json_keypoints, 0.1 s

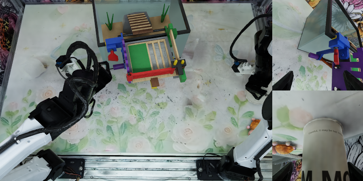R 292 -463 78, -33 -37 -87, 76 -65 -1, 94. L 302 145 195, 82 -18 -54, 27 -72 65, 89. Camera -1 3 844, 34 2 -94, 1 -100 -2
{"right": {"points": [331.4, -417.7, 182.5, 248.6, -425.6, 79.0, 335.1, -499.5, 77.9]}, "left": {"points": [203.2, 166.4, 259.6, 316.3, 105.7, 229.9, 287.5, 183.5, 159.8]}}

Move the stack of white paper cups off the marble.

{"right": {"points": [333.4, -421.5, 176.4, 252.0, -430.7, 71.8, 339.5, -504.0, 72.4]}, "left": {"points": [207.0, 177.9, 268.2, 307.3, 116.0, 207.1, 267.3, 208.3, 153.9]}}
